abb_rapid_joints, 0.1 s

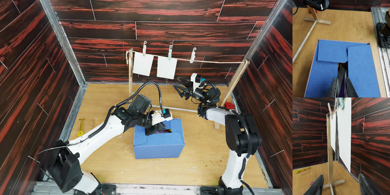R joints 11 115 69 69 -53 18, 483 -100 297, 43 87 23, 90 -44 0, 60. L joints -39 86 72 -34 33 32, 250 -18 228, 7 -77 -63, -100 -10 0, 16. Camera -101 53 893, 63 2 -78, 3 -100 0
T_ROB_R: MoveAbsJ [10.7,115.0,68.8,69.4,-53.0,17.9], vmax, fine, tool0;
T_ROB_R: g_MoveTo 59.7;
T_ROB_L: MoveAbsJ [-38.5,86.4,72.3,-34.5,33.4,31.8], vmax, fine, tool0;
T_ROB_L: g_MoveTo 15.5;

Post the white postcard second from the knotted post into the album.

T_ROB_R: g_MoveTo 59.8;
T_ROB_L: MoveAbsJ [-38.4,86.0,72.2,-34.4,33.5,31.6], vmax, fine, tool0;
T_ROB_L: g_MoveTo 16.6;
